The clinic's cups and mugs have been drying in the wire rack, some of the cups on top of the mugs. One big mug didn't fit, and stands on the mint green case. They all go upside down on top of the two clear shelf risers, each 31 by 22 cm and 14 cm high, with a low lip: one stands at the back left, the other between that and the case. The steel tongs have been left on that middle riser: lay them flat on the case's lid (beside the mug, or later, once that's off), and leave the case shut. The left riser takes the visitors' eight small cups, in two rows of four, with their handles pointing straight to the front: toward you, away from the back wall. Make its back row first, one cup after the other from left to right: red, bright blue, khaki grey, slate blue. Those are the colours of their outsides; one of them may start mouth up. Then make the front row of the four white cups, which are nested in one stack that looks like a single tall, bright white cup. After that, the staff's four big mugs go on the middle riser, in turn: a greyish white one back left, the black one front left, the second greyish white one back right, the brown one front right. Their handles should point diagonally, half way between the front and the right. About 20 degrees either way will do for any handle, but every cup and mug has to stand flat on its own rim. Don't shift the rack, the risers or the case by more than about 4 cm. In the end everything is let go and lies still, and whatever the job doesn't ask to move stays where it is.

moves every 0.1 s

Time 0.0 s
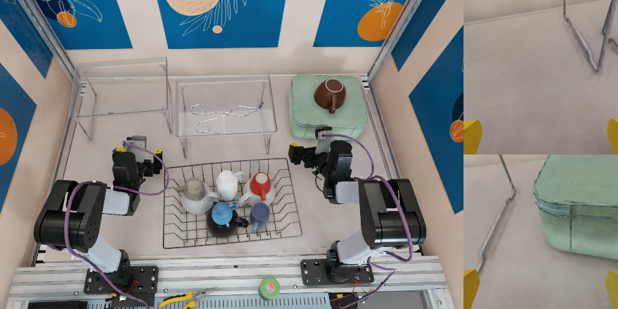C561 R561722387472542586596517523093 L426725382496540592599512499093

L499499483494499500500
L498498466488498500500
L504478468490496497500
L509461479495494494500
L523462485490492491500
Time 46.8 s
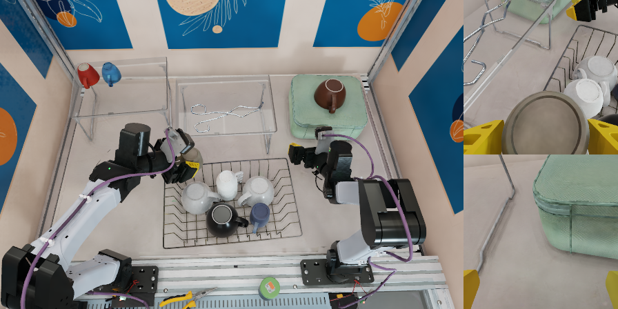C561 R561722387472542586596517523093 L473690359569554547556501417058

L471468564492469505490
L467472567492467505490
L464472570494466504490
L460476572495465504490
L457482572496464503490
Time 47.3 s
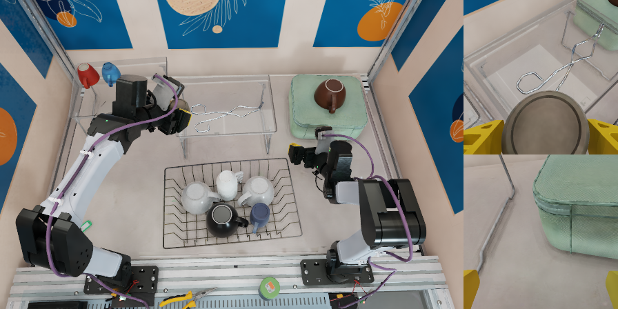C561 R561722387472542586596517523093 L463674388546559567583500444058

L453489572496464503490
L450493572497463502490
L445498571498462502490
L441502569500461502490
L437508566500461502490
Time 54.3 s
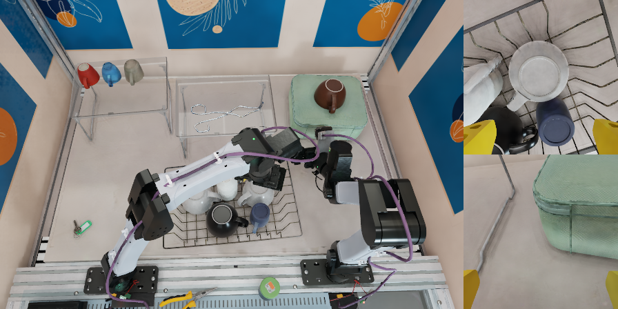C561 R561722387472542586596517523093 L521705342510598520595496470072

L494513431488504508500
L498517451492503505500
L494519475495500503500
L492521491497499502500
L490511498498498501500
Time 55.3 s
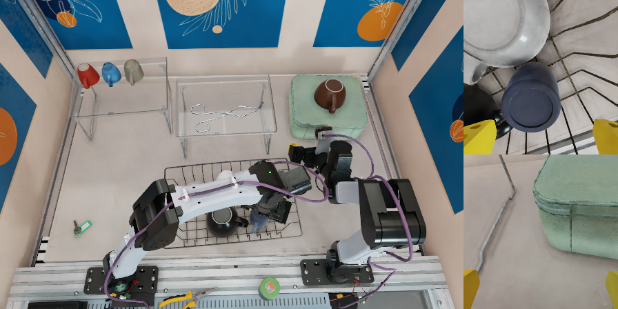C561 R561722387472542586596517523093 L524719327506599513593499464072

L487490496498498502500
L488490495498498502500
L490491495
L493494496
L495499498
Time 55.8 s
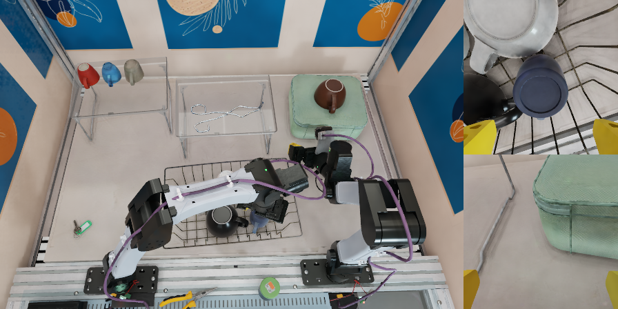C561 R561722387472542586596517523093 L521716326505599511594499465072

L498502499
hold
L501502500
L501502501
L501502501
L501502501
L501502501
L501502501
L501502501
L501502501
L501501501
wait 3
L504514504500501500500
L506526509501502499500
L505533509
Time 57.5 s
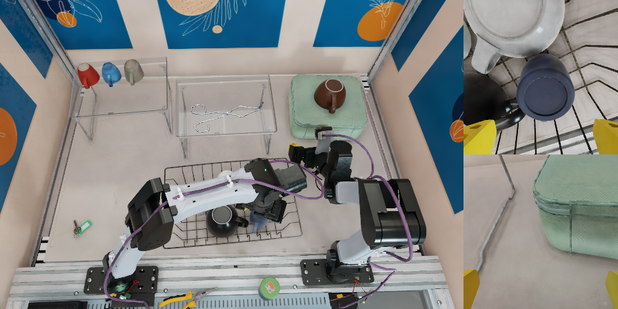C561 R561722387472542586596517523093 L520718327504599511594500466072

L505535508500502500500
L507532506
L508531505
L507528503
L507524502500501499500
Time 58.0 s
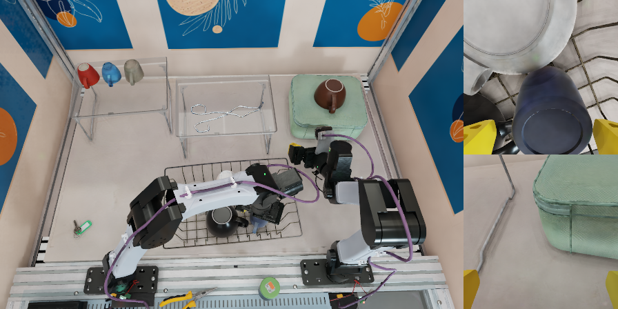C561 R561722387472542586596517523093 L520727329504599511594500466072

L505521501
L503520499500500500500
L502516499
L502513500
L503511500
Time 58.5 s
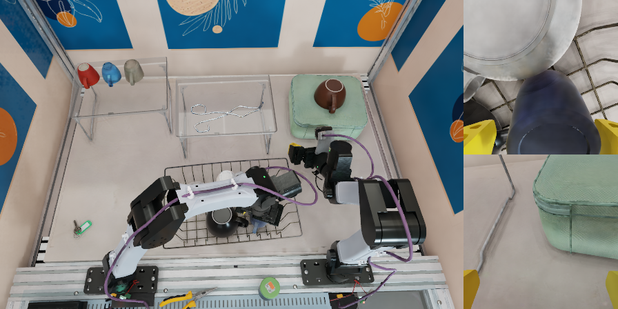C561 R561722387472542586596517523093 L521730329505599511594499466072

L502510500
L502510499
L501511499
L501510499
L501508499
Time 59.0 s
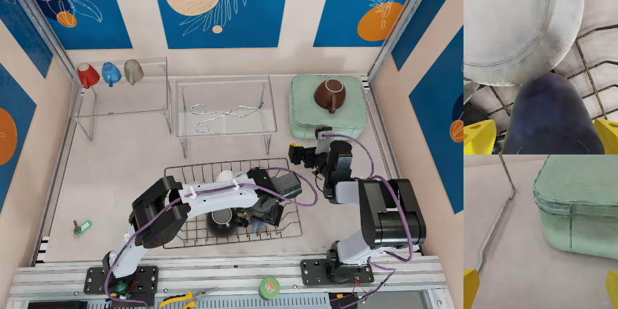C561 R561722387472542586596517523093 L521732329504599511594500466072

L501503499
hold
hold
hold
hold
L500499500500500500460
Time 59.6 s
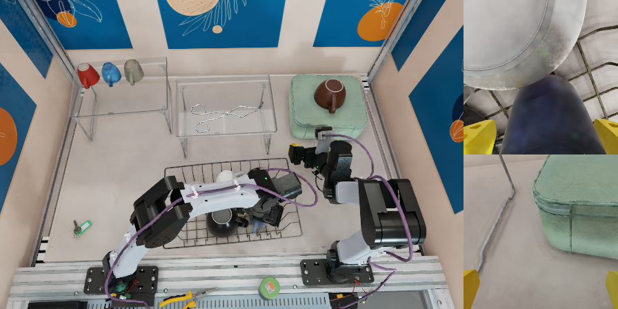C561 R561722387472542586596517523093 L521733329504599511594500466064

L500499500500500500460
L500499500500500500460
L500499500500500500460
L500499500500500500460
L499494500
L499489500
L497468500501501499490
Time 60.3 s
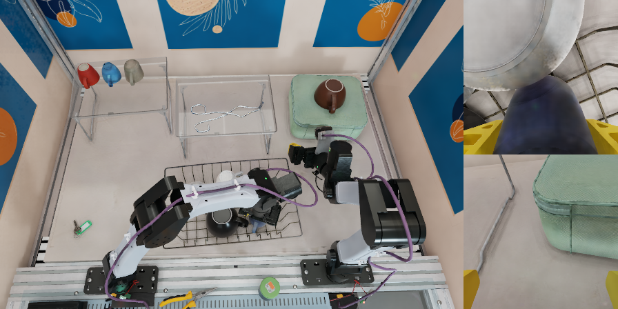C561 R561722387472542586596517523093 L521733329504599511594500466057

L496447501502501498490
L489430504502505496490
L483418507503509494490
L462418508502514496490
L447421510502518497490
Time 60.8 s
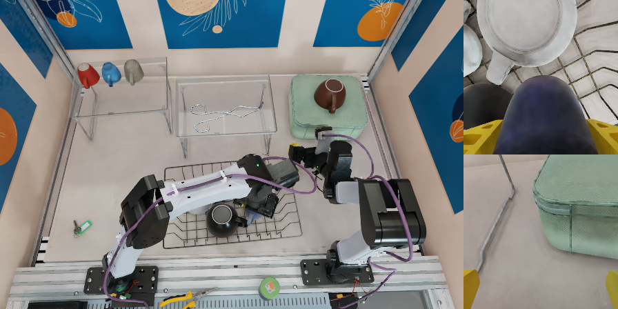C561 R561722387472542586596517523093 L516715331506599511592499460057

L437428511502522498490
L432435510502525499490
L426448508502529501490
L425457506502532502490
L422468505503537503490
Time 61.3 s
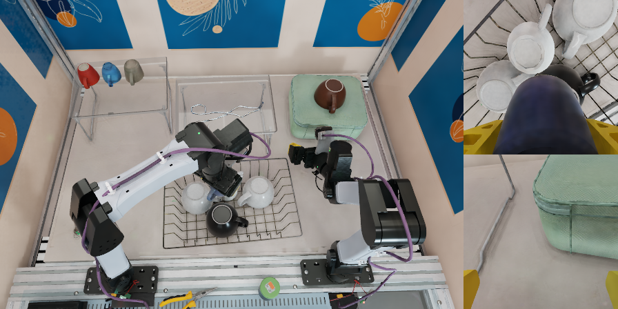C561 R561722387472542586596517523093 L490695340510599513579500439057

L423475505503540503490
L425486507503545503490
L427495510503548502490
L433508516505549501490
L438516522506550500490
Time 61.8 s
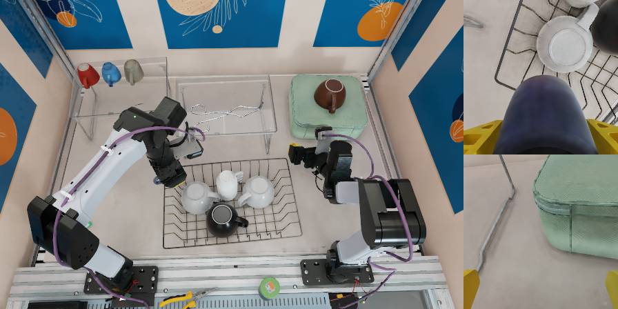C561 R561722387472542586596517523093 L457696347508599507548503412057

L445530528506548498490
L451540535505545496490
L457549536505539495490
L461556536505533495490
L473555528505524495490
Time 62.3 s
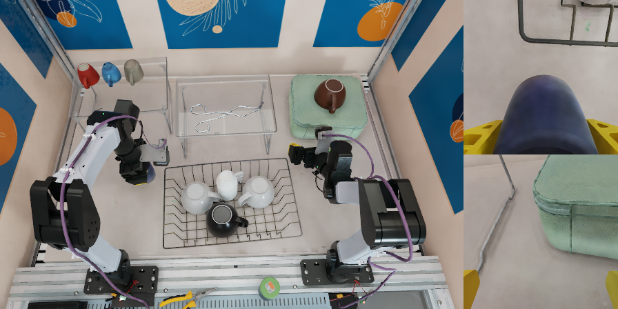C561 R561722387472542586596517523093 L433717357511599500513499401057

L482550523506516495490
L496540515505510495490
L504533508504506496490
L507524504503504496490
L507519501502503496490
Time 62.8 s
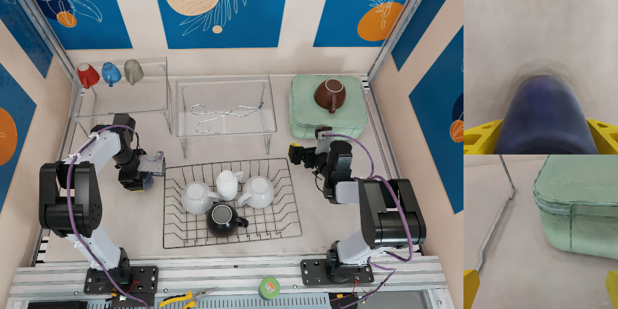C561 R561722387472542586596517523093 L429733359512599500504499400057

L502509502501502498490
L498501501501501500490
hold
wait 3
L499501500501501500535
L499501500501501500535
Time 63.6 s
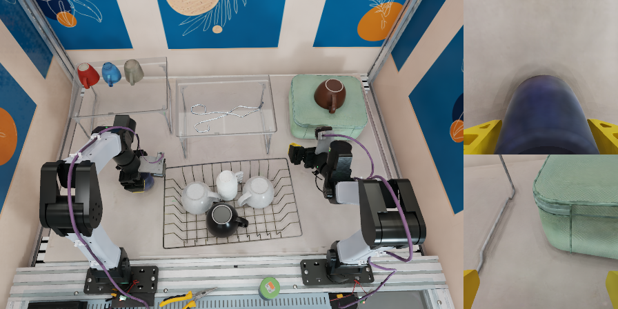C561 R561722387472542586596517523093 L429734359512599501504500400076

L499501500500500500529
hold
hold
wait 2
L507498495498499486500
L514497490496497473500
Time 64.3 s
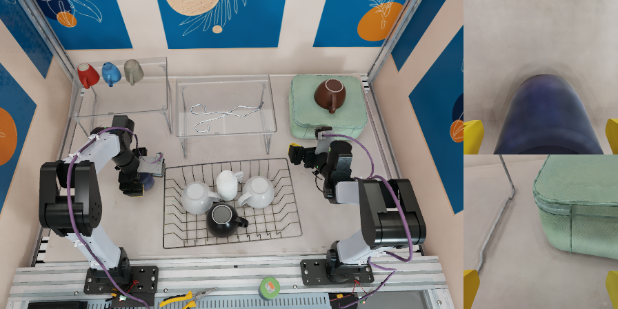C561 R561722387472542586596517523093 L428734359516599502505501400091

L518494495500494459500
L523492498503492450500
L524490501508489447500
L522486508513487446500
L518484512517486451500
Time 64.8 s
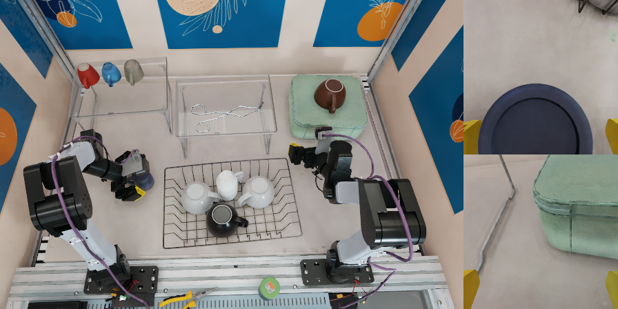C561 R561722387472542586596517523093 L429734358562577513523499403091

L513484516519486455500
L509490510515488466500
L506495505509490475500
L506495504506494484500
L506493504505497489500
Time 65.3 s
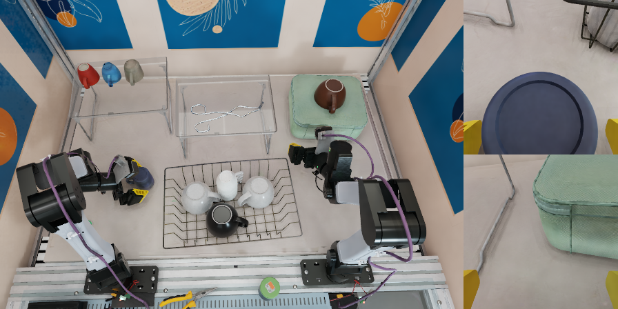C561 R561722387472542586596517523093 L430734359579553531536501407091

L506492504503498492500
L505493503502498492500
L505494501501499493500
L505495500500499493500
L505496500499499494500
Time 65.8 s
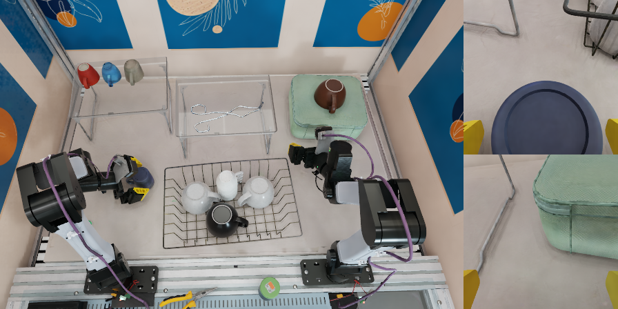C561 R561722387472542586596517523093 L431733360581549533537502407091

L503497500499499496500
L502498500
hold
hold
hold
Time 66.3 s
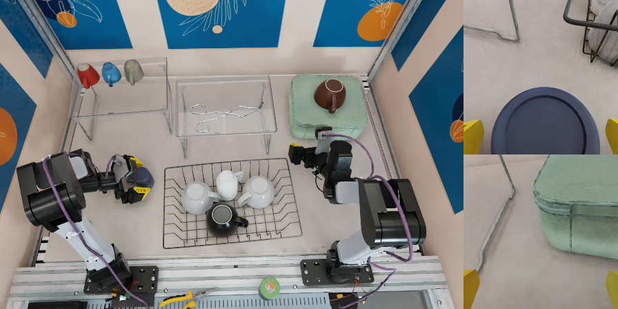C561 R561722387472542586596517523093 L431732360582547533538500407091

hold
L500501500500500501460
L500501500500500501460
L500501500500500501460
L500501500500500501460
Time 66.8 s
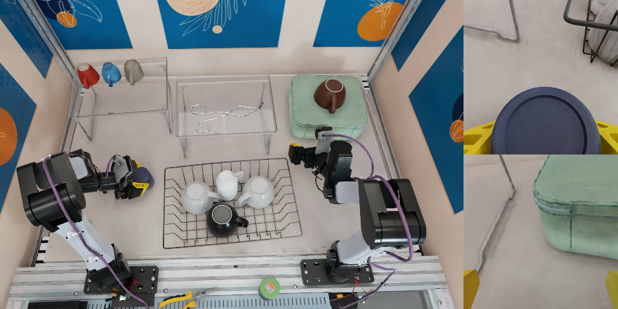C561 R561722387472542586596517523093 L431732360582547533538500407057

L500501500500500501460
L500501500500500501460
L500496499500500500490
L501491499499500498490
L501474501496499501490
L500457504493498504490
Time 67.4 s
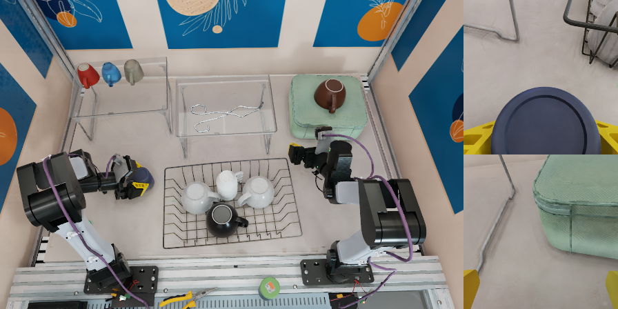C561 R561722387472542586596517523093 L432732360582547533538498408057

L493437517489494512490
L486422531487490519490
L481418545488483524490
L479422550488477526490
L477434558490470525490
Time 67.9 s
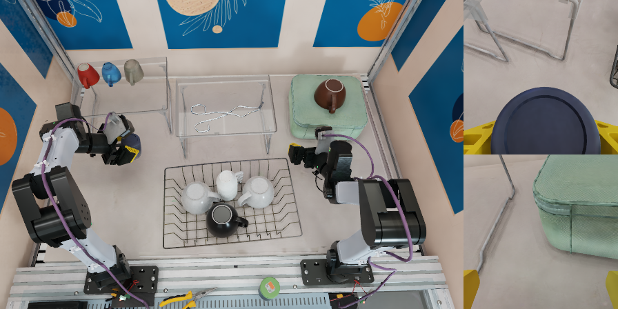C561 R561722387472542586596517523093 L426704378561569539552502414057

L474441566493465524490
L473442575500460520490
L472443582506456518490
L475438586514452513490
L477429589522449509490
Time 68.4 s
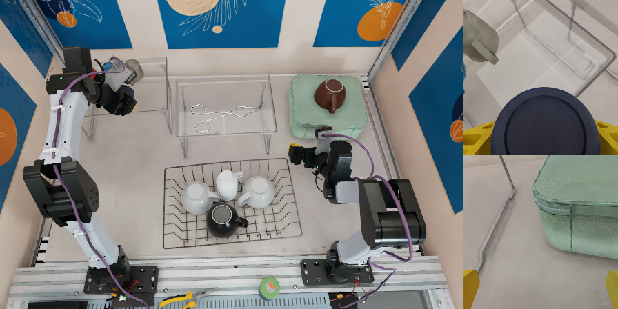C561 R561722387472542586596517523093 L422684406523578558581518444057

L482426590530445502490
L485425590536442496490
L493432584541440488490
L498436579546438481490
L504451565547443478490
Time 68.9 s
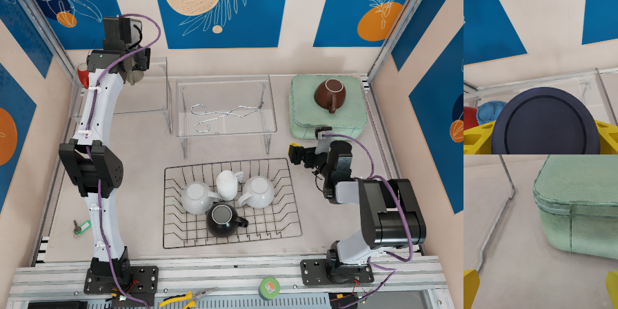C561 R561722387472542586596517523093 L426672438484557580598519506057

L507461554547448476490
L505486537537460481490
L504500529530470486490
L494485512525480491490
L488467503524487495490
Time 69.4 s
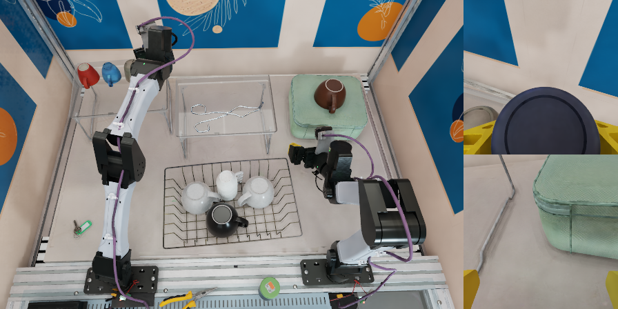C561 R561722387472542586596517523093 L435684449465545582592499540057

L484466501521490498490
L484457499520492499490
L485441499522493499490
L485433500523493499490
L492466500511497500490
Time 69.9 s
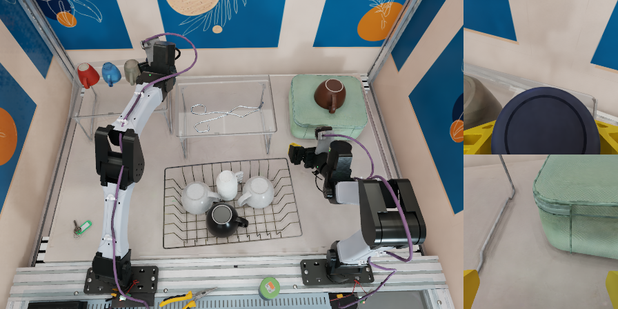C561 R561722387472542586596517523093 L435696449464547581591500541057

L498504500498502500490
L498504500
L497499501
L496499500
L496499500
L496499500
L497499500
L497499500
L497499500
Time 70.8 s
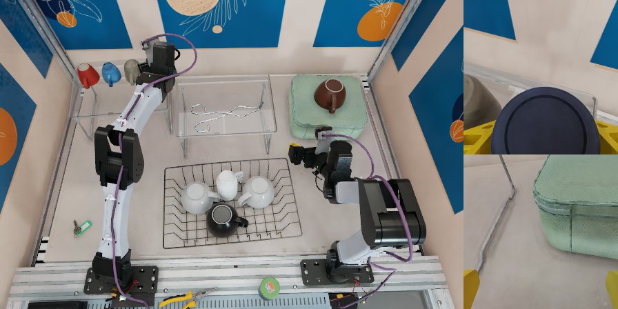C561 R561722387472542586596517523093 L435697449465547581592499540057

L492462503510498502515
L489425506521496502515
L489424505521496501514
L491423503522496501500
L495413491520495500500
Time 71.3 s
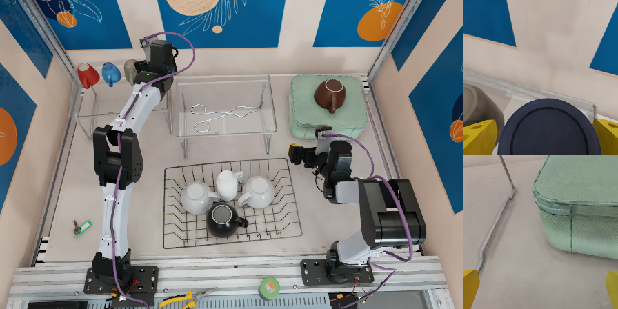C561 R561722387472542586596517523093 L434694450466545582592499539071

L498404479518494500500
L504407466515494498500
L507417456512494497500
L527441452507498490500
L542466453501501483500
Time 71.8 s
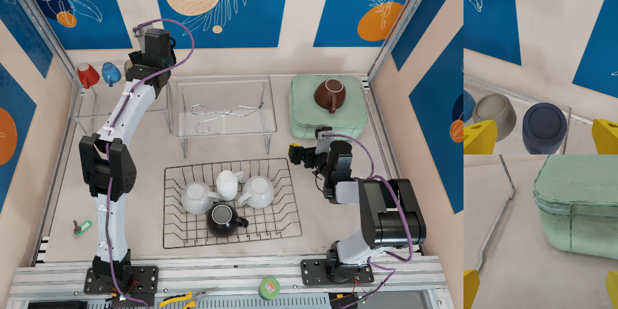C561 R561722387472542586596517523093 L439674438469542585592492538071

L556478454497502475500
L564482452494503469500
L566484446490501466500
L565478441490499465500
L560479435487495466508
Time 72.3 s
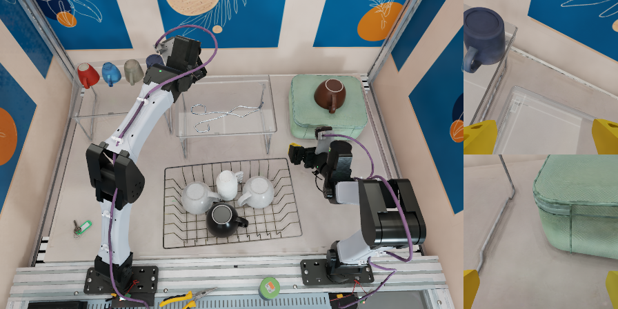C561 R561722387472542586596517523093 L466678421492565575588468537072

L556484431484493468508
L550487427481490470508
L545490423479488472500
L539492419477486476507
L534491416476484478505
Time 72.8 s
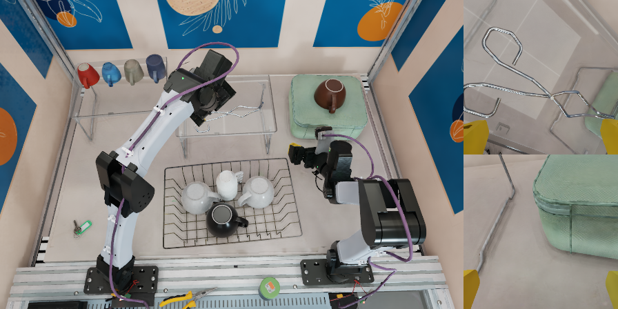C561 R561722387472542586596517523093 L489685393510586549572459556085

L528489415475481482507
L523490414474479485505
L514507415471478495500
L506525416468478503500
L497535432473484510500
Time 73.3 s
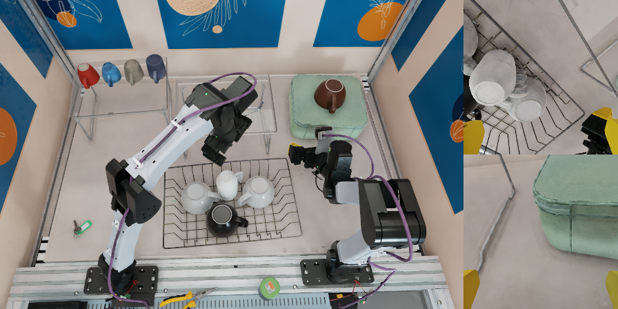C561 R561722387472542586596517523093 L500692361512598514555481582090

L490541447477490515500
L490524471488494511500
L492510487496497507500
L494505495499498505500
L495503497500499505500
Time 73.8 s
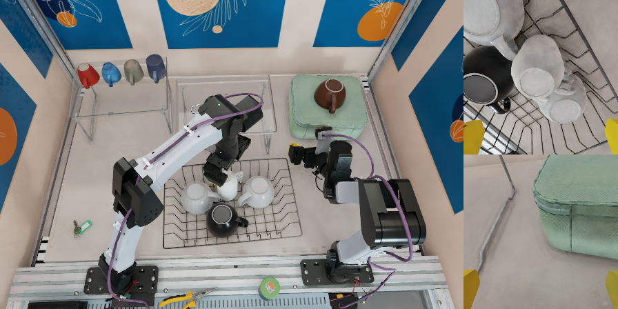C561 R561722387472542586596517523093 L498699351505600499550498586090

L495502497500499505500
L495503497501500505500
L496502498501500504500
L496502500501500504500
L496502501501500503500
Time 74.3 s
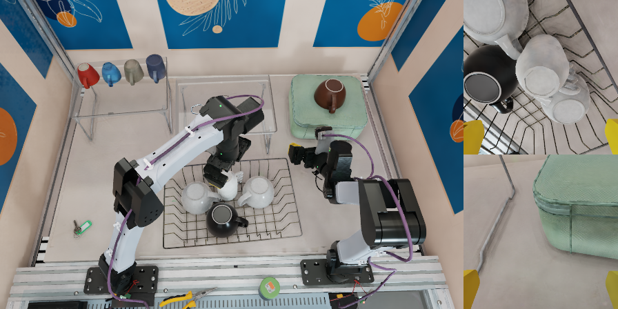C561 R561722387472542586596517523093 L498700350503600499550499587090

L496502502
L497502501
L498502500
L498502499
L499502499
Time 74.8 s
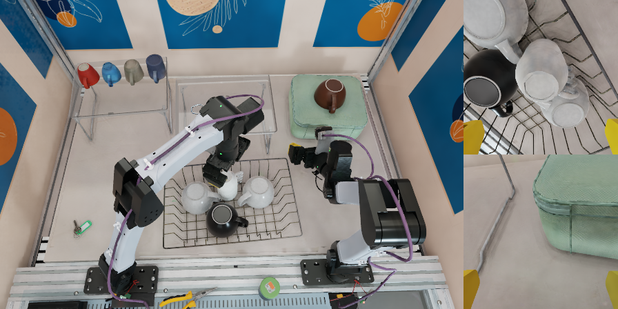C561 R561722387472542586596517523093 L497700351501600500550499587090

hold
hold
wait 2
L500503504502505498500
L500506509505510496500
L500509510505512495500
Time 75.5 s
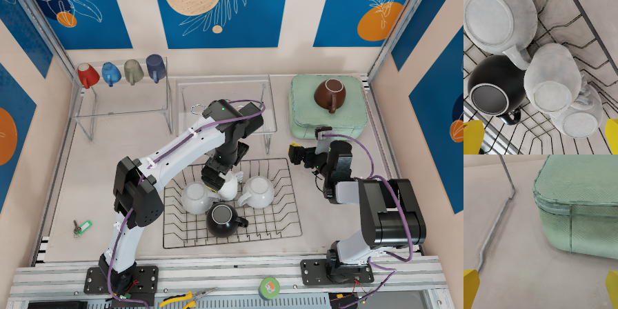C561 R561722387472542586596517523093 L495705349496600496553506584090

L506504513508512492500
L508497515510510490500
L509494515510509490500
L509493515510507490500
L509494515510505490500
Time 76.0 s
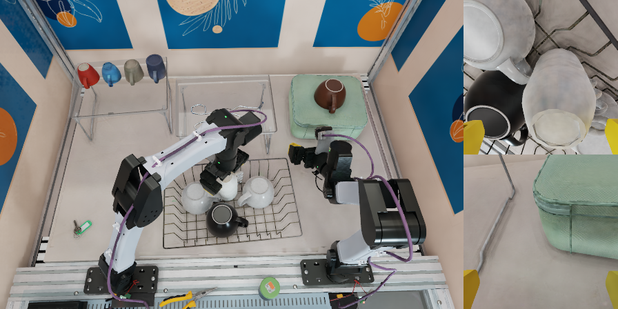C561 R561722387472542586596517523093 L495713349495600495562507578090

L509497513509503490500
L510499512508502491500
L510500510507501492500
L509501508506500493500
L509497508506500493500
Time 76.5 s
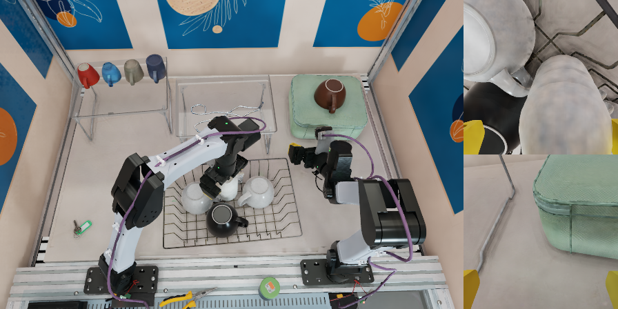C561 R561722387472542586596517523093 L494719348494600494563508578090

L509492508506500493500
L509488509506501493500
L509488509506500493500
L509488509506500493500
L509487509506500493500
L508488508506500493500
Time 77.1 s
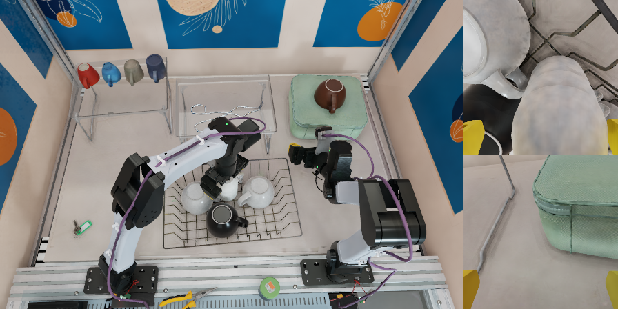C561 R561722387472542586596517523093 L495720349495600496563507578090

L506488506505501494500
L504490503503501496500
L502495502
hold
hold
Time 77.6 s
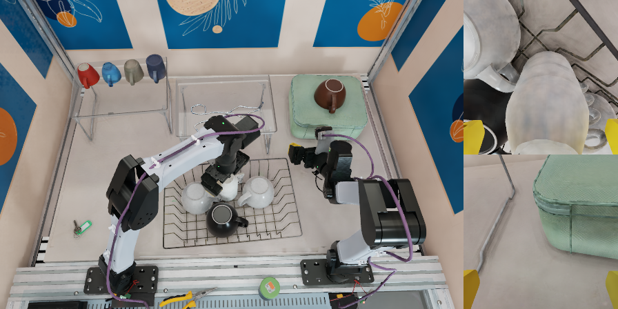C561 R561722387472542586596517523093 L496717350500600500563500578090

hold
hold
hold
hold
L501501500500499500460
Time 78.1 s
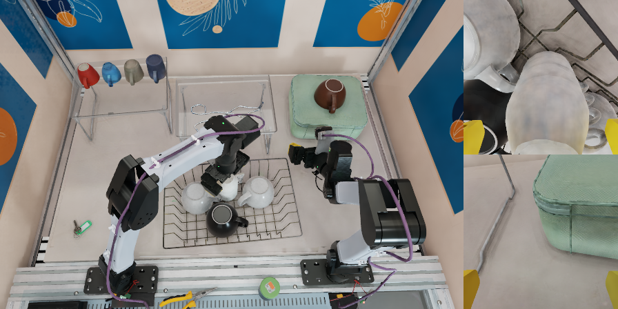C561 R561722387472542586596517523093 L496717350500600500564500577081

L501501500500499500460
L501501500500499500460
L500501500499499500460
L500501500499500500460
L500501499499500500460
